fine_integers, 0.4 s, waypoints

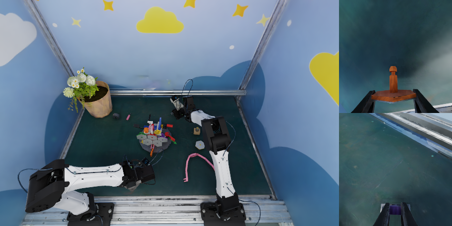R 583 -92 56, 61 51 -61, 64 -77 0, 13. L 144 145 58, 37 24 -90, -56 -71 -42, 53. Camera -122 -54 889, 63 0 -77, 0 -100 0
58279,-9164,5600,-24211,-8823,-11887,1324,14364,14503,5824,-25838,9373,-3845,5331

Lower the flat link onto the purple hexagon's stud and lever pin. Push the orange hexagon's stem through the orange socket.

52691,-8498,12506,-23498,-10203,-10847,0,19803,14795,9965,-27011,11909,-8246,1192
